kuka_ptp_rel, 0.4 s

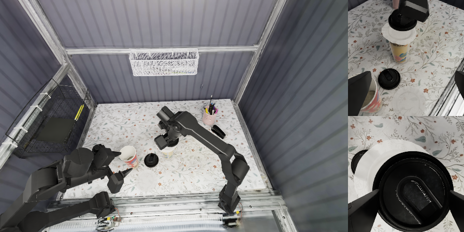R joints -4 100 102 -72 4 10, 276 -28 220, 29 20 -94, 59 -81 1, 63. L joints 1 41 73 -70 -7 -7, 111 156 325, 50 -62 -60, -77 -64 1, 84. Camera -129 -42 898, 63 -1 -78, -2 -100 -1

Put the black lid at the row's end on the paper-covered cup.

R: PTP_REL {A1 1.28, A2 1.82, A3 1.60, A4 0.07, A5 0.00, A6 0.04}
R: GRIP(57.5)
